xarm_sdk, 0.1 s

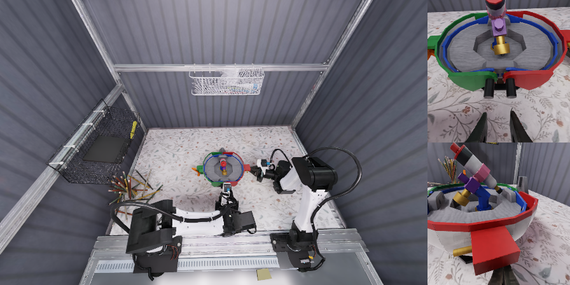R 346 -143 62, 33 94 -5, 94 -33 3, 0. L 191 1 95, 87 -1 -48, -2 -100 -2, 23. Camera -59 56 792, 64 -1 -77, -2 -100 -1
right.set_servo_cartesian([346.1, -142.8, 62.2, 148.0, -86.5, 102.6])
right.set_gripper_position(0)
left.set_servo_cartesian([191.4, 1.2, 95.3, -178.0, -61.0, -2.6])
left.set_gripper_position(215)

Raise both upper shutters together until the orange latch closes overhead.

right.set_servo_cartesian([345.1, -142.8, 58.0, 184.0, -86.4, 66.7])
left.set_servo_cartesian([190.6, 0.5, 93.9, -178.3, -60.4, -2.6])
left.set_gripper_position(207)
